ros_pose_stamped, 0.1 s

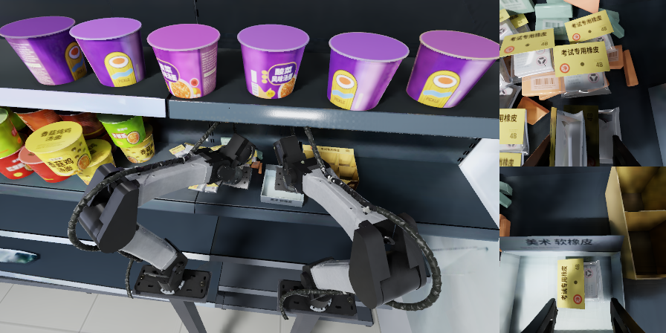R 283 -120 42, 61 -3 -79, -5 -100 0, 52. L 298 49 31, 62 -8 -78, -13 -99 -1, 54. Camera -277 -49 657, 71 8 -70, 11 -99 0
right_pose: {position: {x: 0.2834, y: -0.1196, z: 0.0418}, orientation: {x: 0.946, y: -0.023, z: 0.324, w: 0.010}}
right_gripper: {position: 0.0521}
left_pose: {position: {x: 0.2976, y: 0.0494, z: 0.0309}, orientation: {x: 0.941, y: -0.063, z: 0.332, w: 0.019}}
left_gripper: {position: 0.0542}

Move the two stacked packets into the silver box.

right_pose: {position: {x: 0.2602, y: -0.1378, z: 0.0717}, orientation: {x: 0.931, y: 0.042, z: 0.362, w: -0.008}}
right_gripper: {position: 0.0520}
left_pose: {position: {x: 0.2921, y: 0.0412, z: 0.0792}, orientation: {x: 0.928, y: -0.031, z: 0.371, w: 0.000}}
left_gripper: {position: 0.0134}
